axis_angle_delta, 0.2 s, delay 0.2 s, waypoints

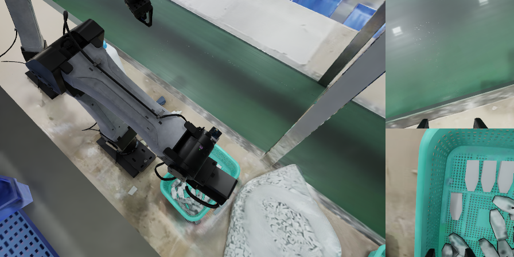R 66 -443 82, 21 14 -97, 2 -99 -14, 27. L 351 8 170, 23 -6 -97, -31 -95 -2, 41. Camera -54 -553 645, 34 29 -89, 65 -76 0

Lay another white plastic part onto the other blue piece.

right position: 0.0 0.1 -3.0; rotation: -0.30 0.55 -0.78 0.4; gripper: 2.3
left position: 0.0 0.0 -0.1; rotation: 0.24 0.82 0.52 0.4; gripper: 4.2
